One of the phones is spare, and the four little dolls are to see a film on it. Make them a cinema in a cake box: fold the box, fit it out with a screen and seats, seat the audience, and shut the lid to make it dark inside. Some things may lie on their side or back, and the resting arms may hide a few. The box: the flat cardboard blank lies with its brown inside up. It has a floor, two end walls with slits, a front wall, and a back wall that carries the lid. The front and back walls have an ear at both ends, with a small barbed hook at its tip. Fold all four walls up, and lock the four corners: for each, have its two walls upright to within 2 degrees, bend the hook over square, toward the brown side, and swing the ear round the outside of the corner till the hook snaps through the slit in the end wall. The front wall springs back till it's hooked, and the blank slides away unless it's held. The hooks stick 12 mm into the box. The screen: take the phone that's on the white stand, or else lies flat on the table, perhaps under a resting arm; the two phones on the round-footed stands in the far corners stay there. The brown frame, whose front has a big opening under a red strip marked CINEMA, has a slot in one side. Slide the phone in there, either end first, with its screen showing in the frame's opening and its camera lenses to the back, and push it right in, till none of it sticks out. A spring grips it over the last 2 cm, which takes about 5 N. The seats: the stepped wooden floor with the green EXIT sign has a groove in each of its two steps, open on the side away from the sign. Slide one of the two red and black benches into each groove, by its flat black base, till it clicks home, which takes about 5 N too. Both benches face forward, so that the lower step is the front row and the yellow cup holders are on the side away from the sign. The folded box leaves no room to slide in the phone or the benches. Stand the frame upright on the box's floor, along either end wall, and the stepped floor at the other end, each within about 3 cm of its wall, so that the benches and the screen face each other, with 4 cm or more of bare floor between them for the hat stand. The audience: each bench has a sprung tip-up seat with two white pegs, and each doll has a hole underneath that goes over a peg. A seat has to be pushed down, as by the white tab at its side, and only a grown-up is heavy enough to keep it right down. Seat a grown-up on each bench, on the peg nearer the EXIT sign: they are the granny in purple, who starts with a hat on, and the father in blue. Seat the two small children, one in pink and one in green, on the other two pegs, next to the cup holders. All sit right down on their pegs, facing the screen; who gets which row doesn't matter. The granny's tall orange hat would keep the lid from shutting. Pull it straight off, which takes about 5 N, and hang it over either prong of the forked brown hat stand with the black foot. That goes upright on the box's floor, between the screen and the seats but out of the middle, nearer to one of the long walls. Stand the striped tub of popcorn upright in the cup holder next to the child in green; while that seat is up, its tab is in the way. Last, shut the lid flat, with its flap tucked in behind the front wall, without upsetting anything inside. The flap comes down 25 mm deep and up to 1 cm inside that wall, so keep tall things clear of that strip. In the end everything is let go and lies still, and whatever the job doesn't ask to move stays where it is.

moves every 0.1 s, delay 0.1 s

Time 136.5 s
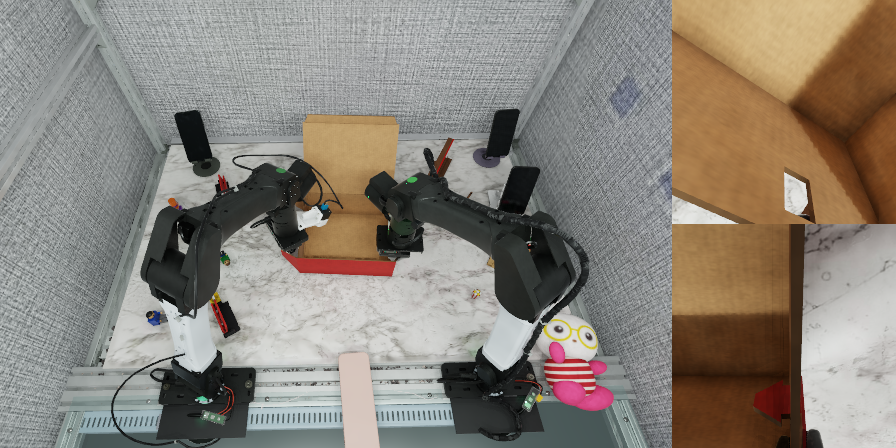C556 R532694357500600500600500496005 L468694364499600498554499416011

R502499499 L500464503
R502500499 L499465502
R502499499 L498476501
R502499499 L498486501
L498493501
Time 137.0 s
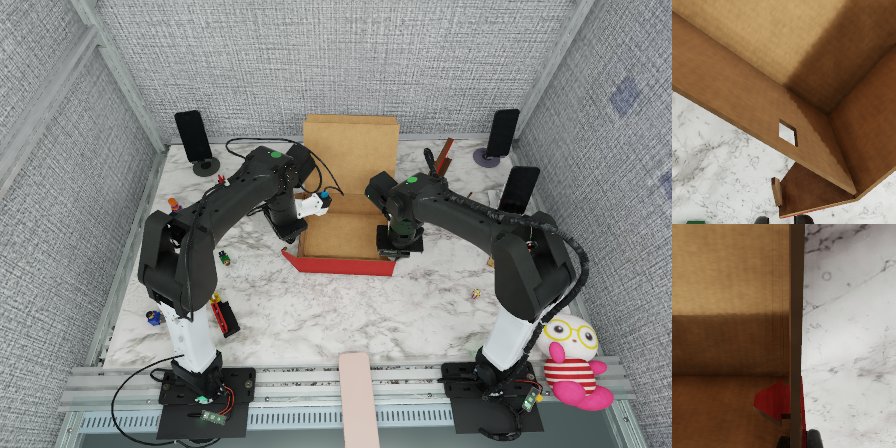C556 R532694357500600500600500495005 L469684364500600499554499416011

L499494504
L500494505
L500495506
L500498505
L499499503
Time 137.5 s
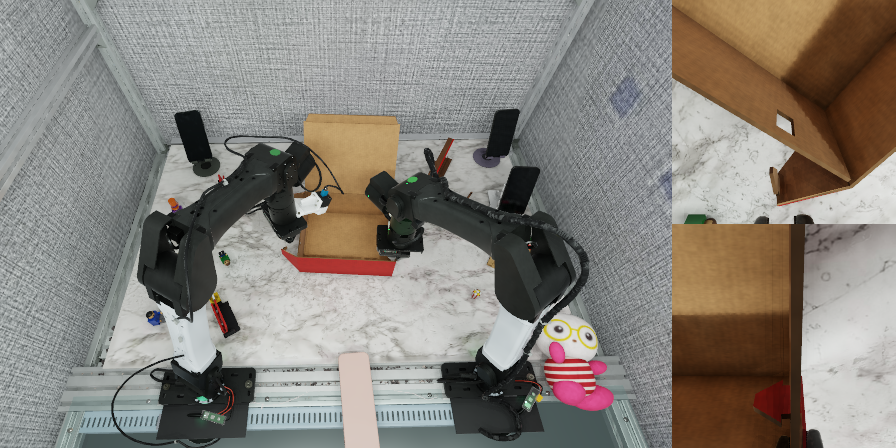C556 R532694357500600500600500495005 L469682364500600499554499416011

L499500502
hold
hold
hold
L500501500500492501540
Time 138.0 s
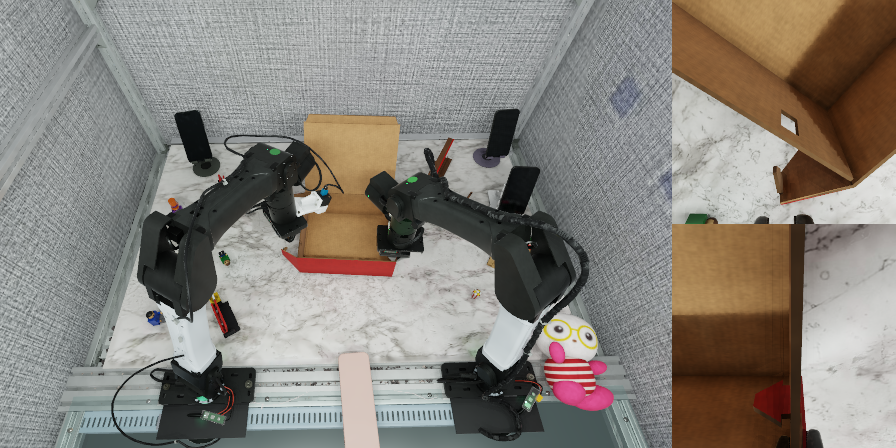C556 R532694357500600499600500495005 L469682364500600499554500416011

L501501498500485501540
L502501497500479500530
L502501495500476500510
L503500494500474500506
L502500493500473500500
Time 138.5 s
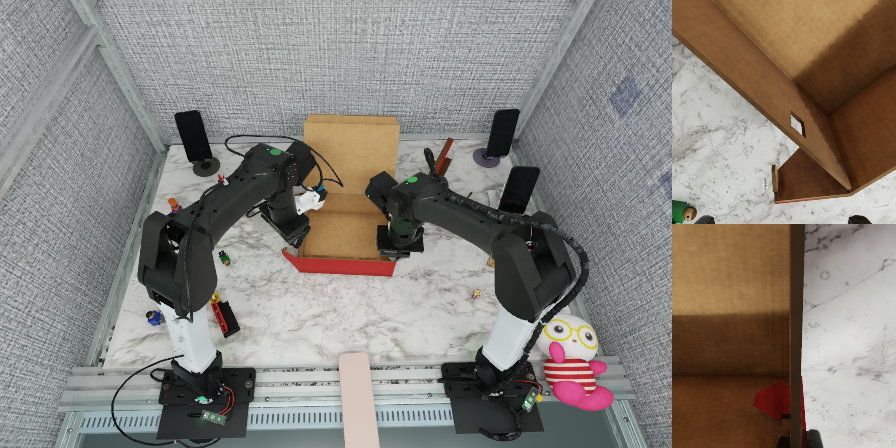C556 R532694357500600499600500495005 L469682364499600500572500431059

L502500493500473500500
L501501492500473500500
L501502491499473500500
L501503490499473500500
L501503490499473500500
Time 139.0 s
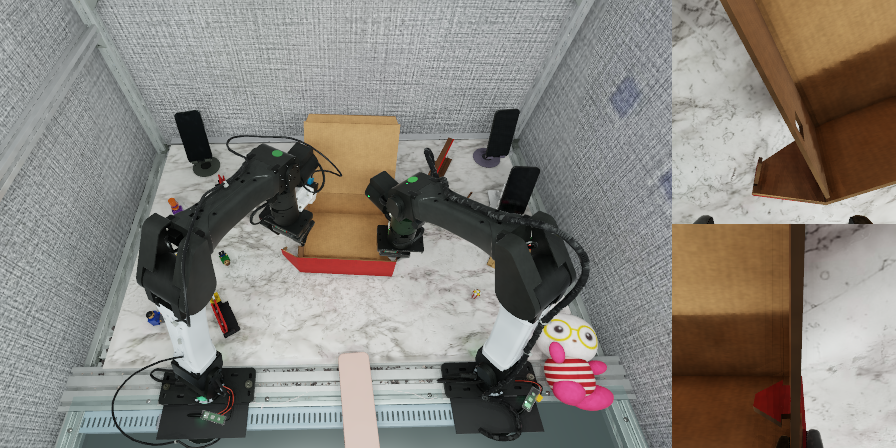C556 R532694357500600500600500495005 L471681363500600500591501458060

L501503490499473500500
L501502491499473500500
L500503491499472500500
L500503491499472500500
L500503490499472500500
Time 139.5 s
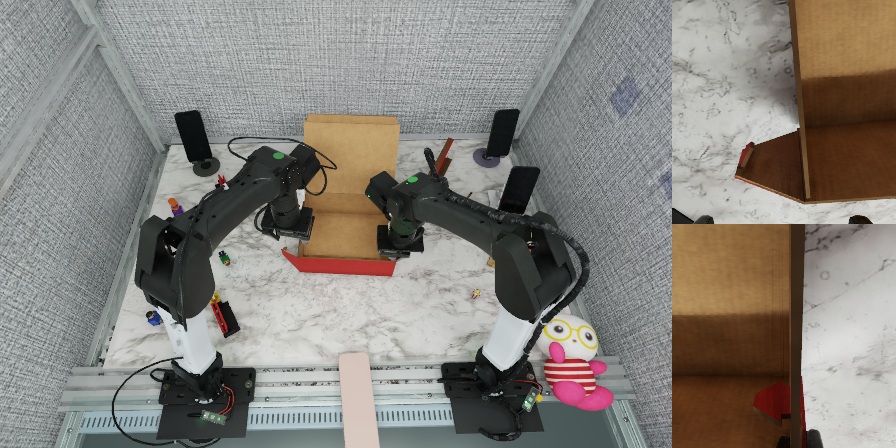C556 R532693357500600500600500495005 L472681361500600500599500486060

L501503490499473500500
L501503490499473500500
L500504490499473500500
L500504491499473500500
L500504491499473500500
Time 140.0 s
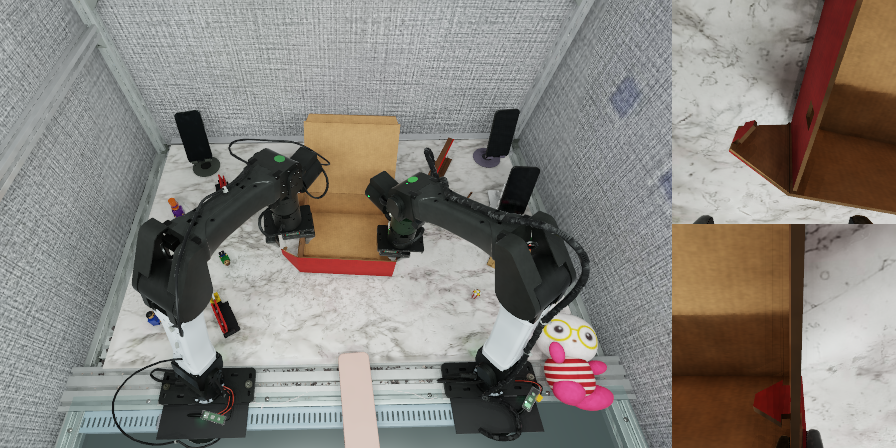C556 R532693357500600500600500495005 L473680359500600500597500522060

L501503491499473500500
L500504492499480500500
L499504493499488500500
L499505494499494501500
L499505495499497501500
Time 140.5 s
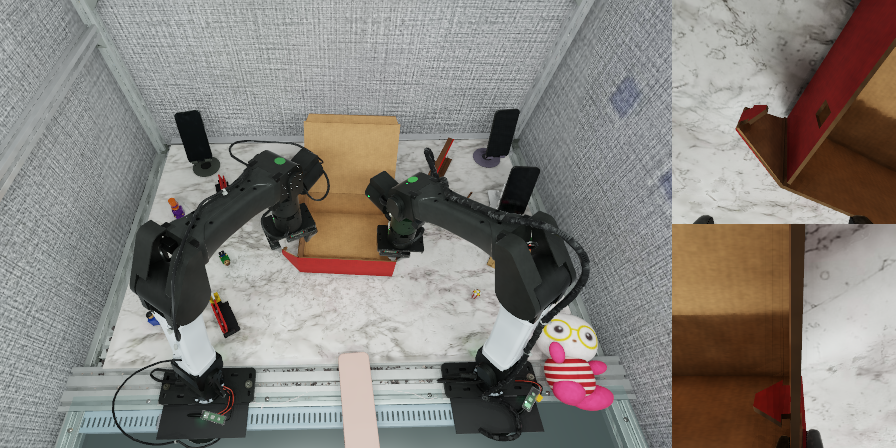C556 R532693357500600500600500495005 L473680358500600500590500543060

L499505495
L498505495
L498504496
L499501498
hold
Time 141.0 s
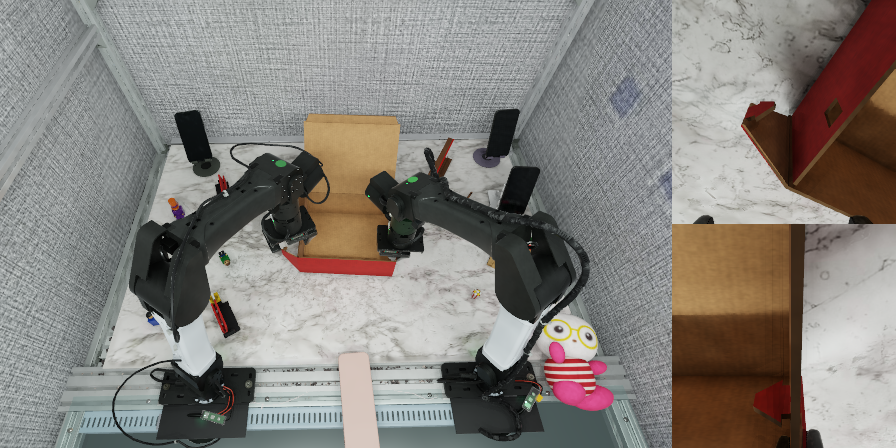C556 R532693357500600500600500495005 L473681357499600499589501545060

hold
L499509500
L499517500
L500524500
L501525503
L502524505
